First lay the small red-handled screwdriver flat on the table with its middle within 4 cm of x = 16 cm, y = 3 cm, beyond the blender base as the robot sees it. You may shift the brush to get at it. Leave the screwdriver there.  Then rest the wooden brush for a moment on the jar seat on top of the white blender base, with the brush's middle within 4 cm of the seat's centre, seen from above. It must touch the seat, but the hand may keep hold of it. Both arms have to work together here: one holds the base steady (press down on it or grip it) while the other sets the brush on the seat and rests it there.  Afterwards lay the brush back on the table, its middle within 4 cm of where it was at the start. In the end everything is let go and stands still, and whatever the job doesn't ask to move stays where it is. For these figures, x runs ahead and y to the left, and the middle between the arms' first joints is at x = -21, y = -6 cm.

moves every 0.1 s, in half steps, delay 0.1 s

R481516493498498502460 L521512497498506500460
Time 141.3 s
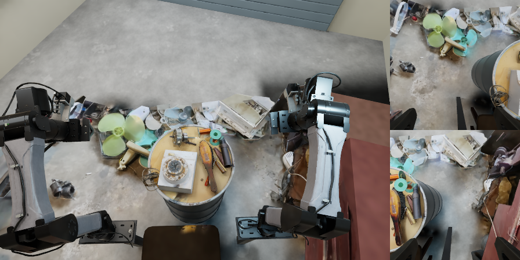C559 R570659353501589546600498503092 L399657349500588548600498505092

R460532485496496501460 L543524495494512499460
R443546477494496501478 L564534492492516501464
R434540471498496502500 L571532489494516501483
R438534472502500500500 L567530487495514503492
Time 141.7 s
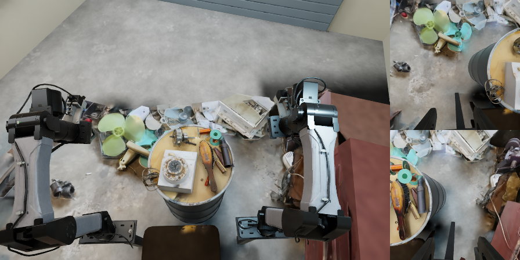C559 R563666351497592540600500508052 L407663349505590542600496496041

R462518484 L540516490499506504500
R464520486502504498500 L540518492499504504500
R459526487502504498500 L546522493499506504500
R445540477498502500500 L560532489495512503500
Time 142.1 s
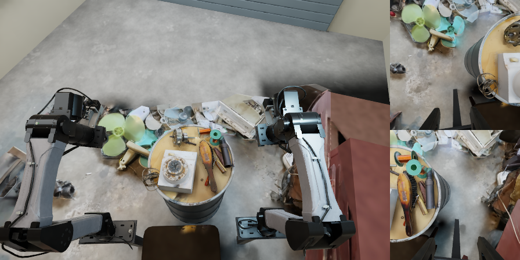C559 R554672347495593537599501511052 L417668347508592538599496487037

R460528481 L544520493497506504500
R462524484502506500500 L541520495497506504500
R458528485504504499500 L547526495497508506500
R445538477500502500500 L562538492493512505500
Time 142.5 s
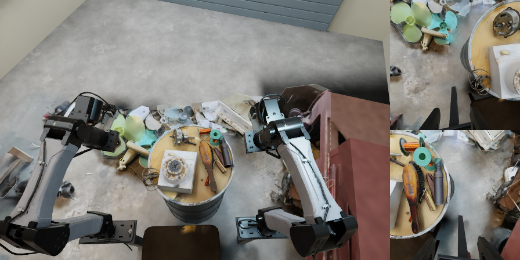C559 R545679344493594533599502514052 L427672345511593534597497478037

R462526484 L543532497495506505500
R461526488502506500500 L542532501495506505500
R458530487502506500500 L549536500493506507500
R443544479500502500500 L563542496491512507500
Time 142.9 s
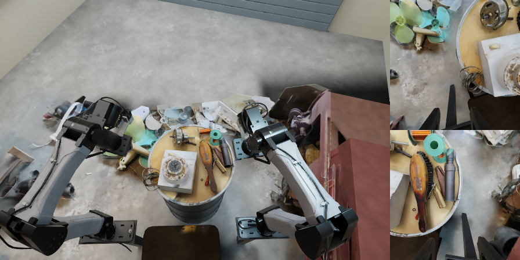C559 R536686340492595530599503516052 L436677343513595530595497470037

R461532488 L545536499493508507500
R461534492500506500500 L535530499495504505500
R455540493500504500500 L530526501497504506500
R442554485496502499500 L539528498497506508500
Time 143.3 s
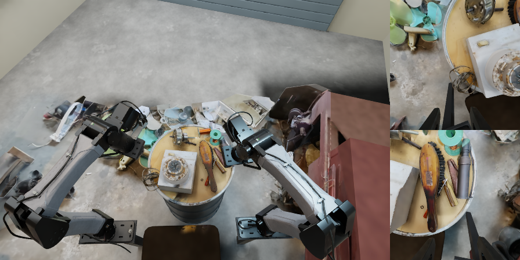C559 R527692336490596528598505519052 L445682342513596525593497463037

R459544489 L529526499495504507500
R460544498498506498500 L510518502497500506500
R461546502500504498500 L497510504
R458552499 L494506501
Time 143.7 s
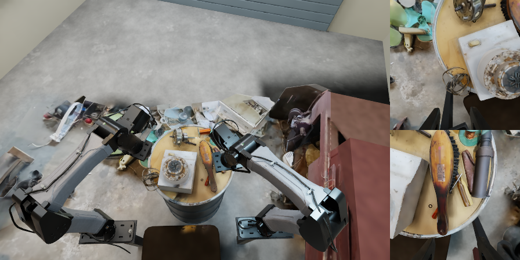C559 R519699334489597524598506520052 L450685342513597522591497459037

R466550499500502498500 L492508501499496504500
R477530504 L492508501499496504500
R484524510504504499500 L492508499499496506500
R488524510 L494504499
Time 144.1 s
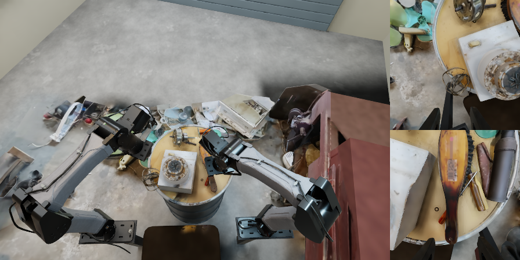C559 R513706333489597522598506521052 L450685342513597522591497459037

R491528507 L494502499
R495528505 L498502500
R495524505
R497522506
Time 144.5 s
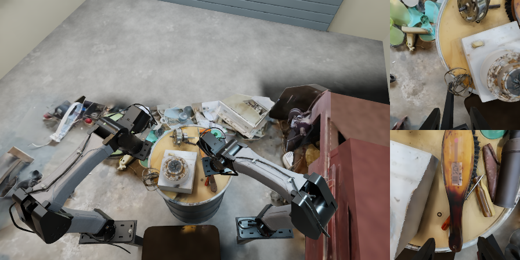C559 R511709334489597522598507521052 L449685342511597523592499461037

R497522506
R497522504
R499518504
R504514501
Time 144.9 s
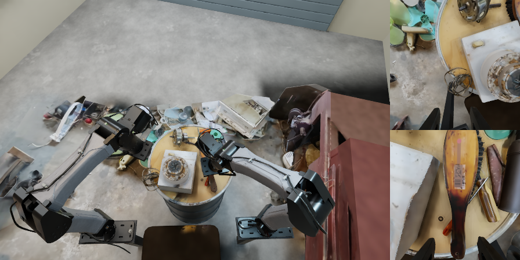C559 R510712335488597523598507520052 L450686342511597523592499461037

R506510501
R508508499501502494500
R508508499501502494500
R508508499501502494500
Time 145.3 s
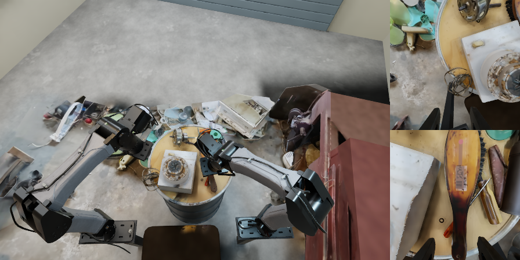C559 R509712335488597523598507520052 L450686342511597523592499461037

R507508497
R504504499
hold
hold
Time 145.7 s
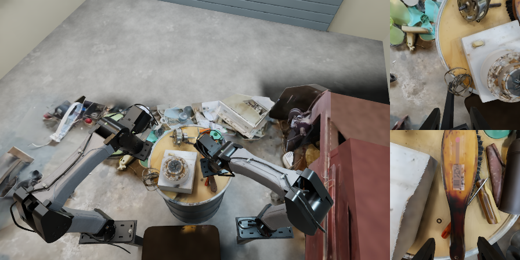C559 R510713335490597523598505520052 L450686342511597523592499461037

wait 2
R500516502
R499530506
R496544510
R496544514
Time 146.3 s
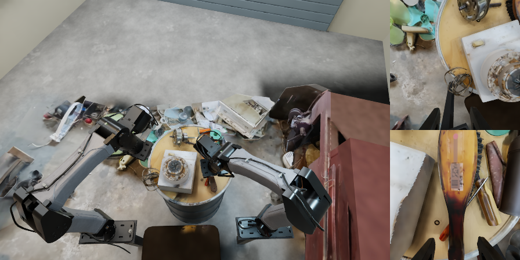C559 R510716335492597523598504519051 L450686342511597523592499461037

R493534519
R491526519503498505500
R489518516503496505500
R494516515503498505500
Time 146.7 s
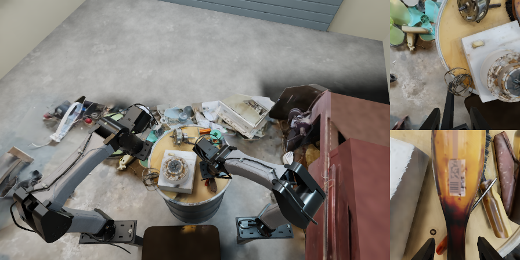C559 R510723335492597522598503519051 L450685342511597523592499461037

R496516514
R498516512
R498518512
R498514512
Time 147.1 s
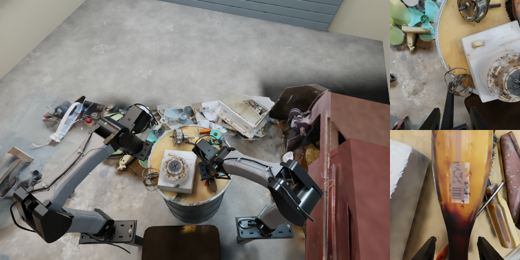C559 R509725336492597523598504520051 L450685342511597523592499461037

R498508510
R501504508
R501502508
R503502507
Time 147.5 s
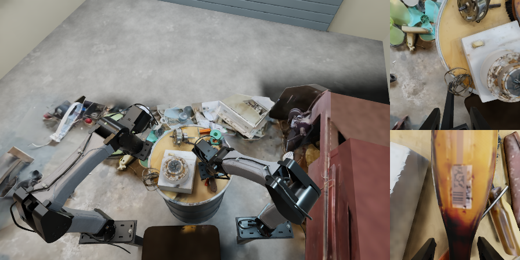C559 R509727337491597523598504519051 L450685343511597523592499461037

R501502504
hold
hold
hold
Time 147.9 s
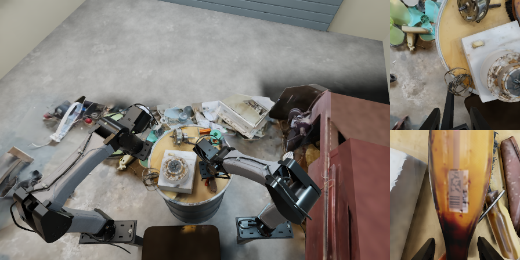C559 R509727338491597524598504520051 L450685343511597523592499461037

R498500498498498502460
R498500498498498502460
R498500498498500502469
R498500498498500502470
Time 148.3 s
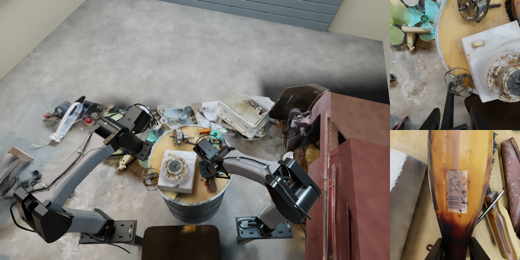C559 R509727338491597524598504521031 L450685343511597523592499461037

R498500498498500500470
R498500498498500500470
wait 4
R498476498
R498452498
R498422500
R498398502
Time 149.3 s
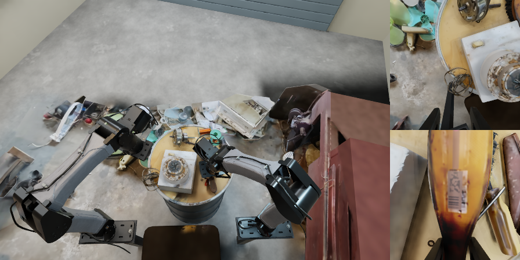C559 R509725337491597521598504521031 L450685343511597523592499461037

R498398502506502503490
R507390497508502503490 L515500494
R515388492506502503490 L530500491502500500500
R522382491506502503490 L542502489
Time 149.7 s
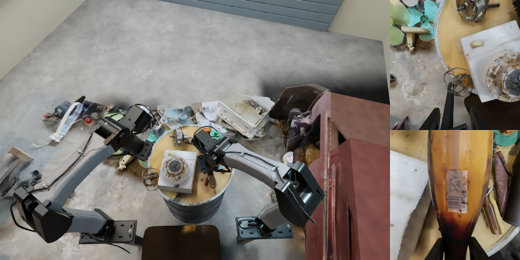C559 R508714338491597521598505521031 L451685342511597523591499460037

R517406493506502503490 L527502494504494501500
R545428499506502501490 L537502496506490503500
R573446502 L552500492508488503500
R590446506 L571500489508490503500
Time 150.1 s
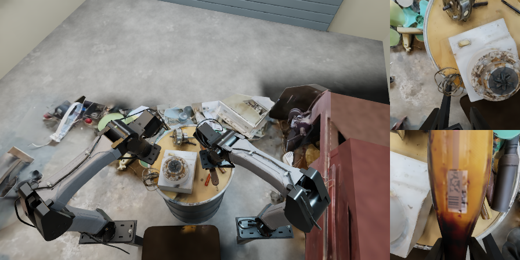C559 R511703338491597521598505520031 L458686339511597522591499458037

R592454507508496501490 L575500488510488504500
R590470504506492501490 L570500491510484504500
R591488501504490501490 L570500491512484504500
R566496494504488499490 L545500499510484504500
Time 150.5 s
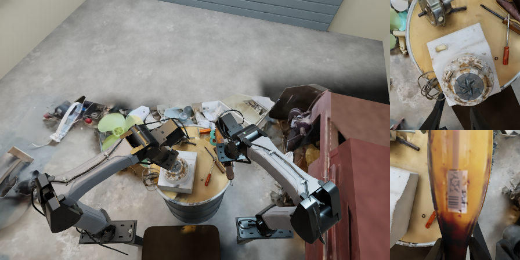C559 R526699342491597522599505515031 L473686335510596525590501457037

R561496496504486499490 L545504499510484504500
R567492501506488501490 L551504498510484504500
R580492505508490501490 L564506492509486506500
R563490500508490501490 L548508494507488505500
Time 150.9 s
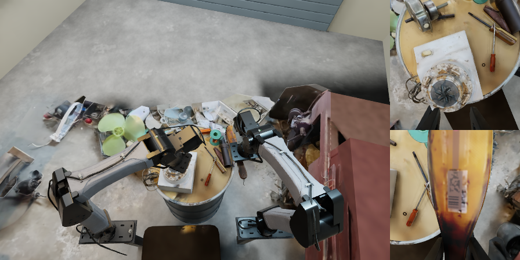C559 R539701343492598520599505515031 L484686333509596528592502460037

R545490497508486501490 L541520495507488505500
R541490498508486501490 L541528497507488507500
R547492499508488501490 L556536495509488508500
R535490498508490501490 L558554493507490505500
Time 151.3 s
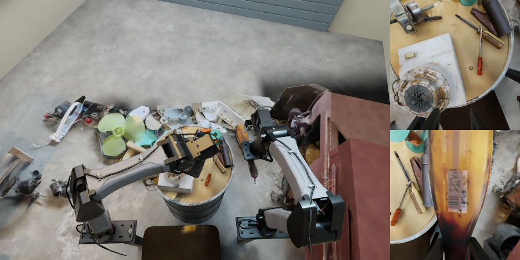C559 R548701344491598520599505516031 L494689330508595529593504462037

R513488496508490501490 L549566496508490503500
R497488493508490501490 L546570503508490501500
R495488493506492501490 L543578507508492499500
R495488493506494501490 L535584508508494501500
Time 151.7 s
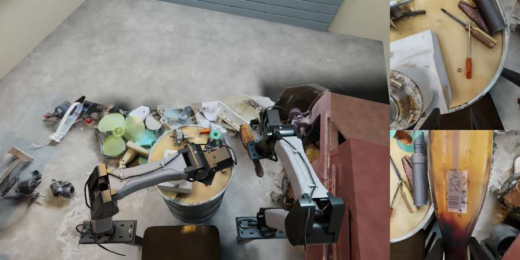C559 R552702345491597520598506518031 L502698327505595530593507463037

R495486495506496501490 L527580508506494501500
R497488493506498501490 L523568510506494501500
R499492496 L515550510508494499500
R499496496 L507546509508496501500
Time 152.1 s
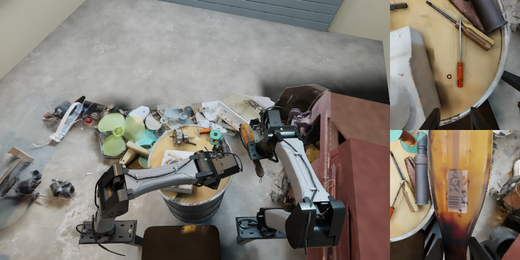C559 R552700344490597523598505520031 L507708326505595530593507464037

L498544510506496501500
L496544510506496503500
L494544511506496503500
L494542511506496503500
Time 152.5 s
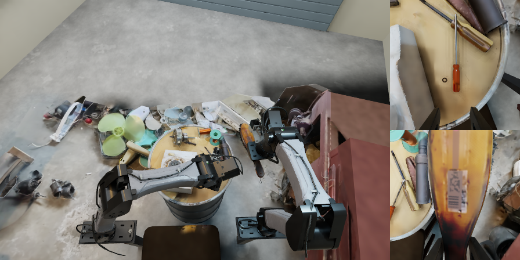C559 R552700344490597523598505520031 L509712326506595530593506464037

L494540509505496505500
L494540509505496505500
L492540509505496505500
L491534509505496505500
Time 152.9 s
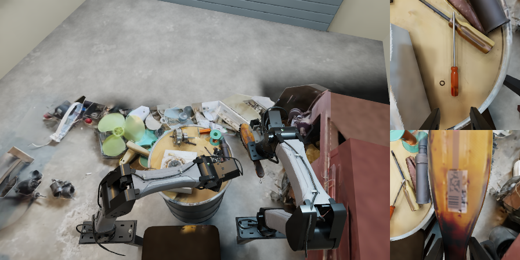C559 R552700344490597523598505520031 L509715326506595530593505465037

L491528509505496505500
L491522509505496505500
L489522508505496505500
L489522508505496505500
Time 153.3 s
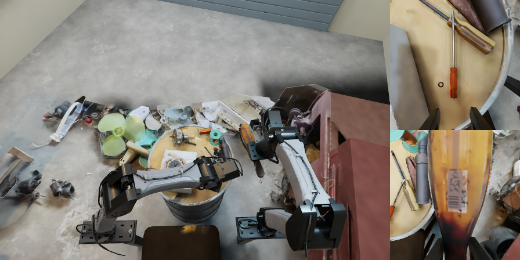C559 R552700344490597523598505520031 L510716326506595531593505465037

L487522508505496505500
L489518506503498505500
L493512505
L497504504
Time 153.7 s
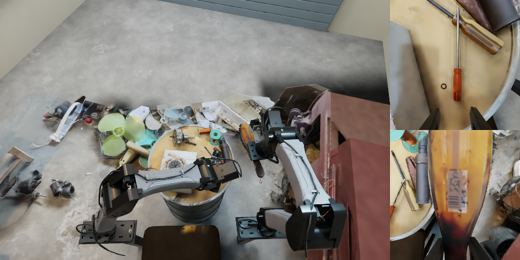C559 R552700344490597523598505520031 L508718327504595532594507466037

hold
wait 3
L504514503500498500500
L510528504500496500500
L509542508
